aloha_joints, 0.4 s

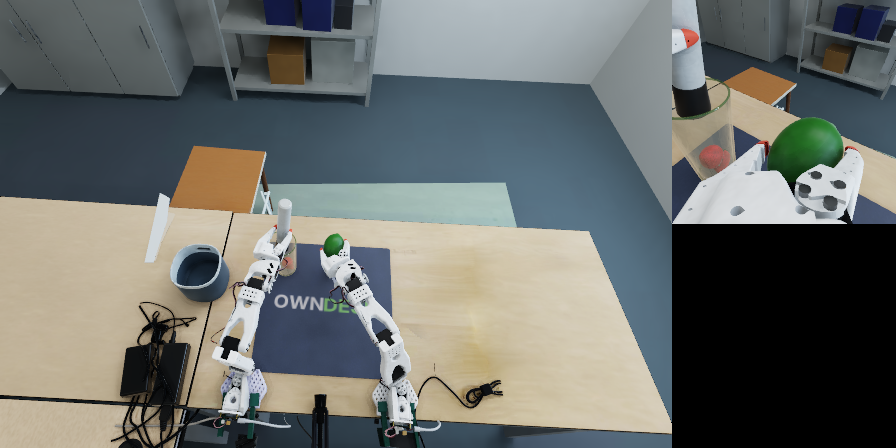R joints -36 18 -24 25 -87, 323 -1 153, 80 46 -38, 52 -85 6, 60. L joints 9 -6 5 0 -93, 329 118 222, 98 -21 -1, 21 97 12, 30. Camera -138 -23 971, 55 0 -83, 5 -100 3
[0.163, -0.102, 0.096, 0.000, -1.625, 0.26, -0.622, 0.319, -0.422, 0.439, -1.523, 0.52]

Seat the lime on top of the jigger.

[0.190, -0.019, 0.234, -0.176, -1.761, 0.00, -0.640, 0.250, -0.321, 0.418, -1.519, 0.75]
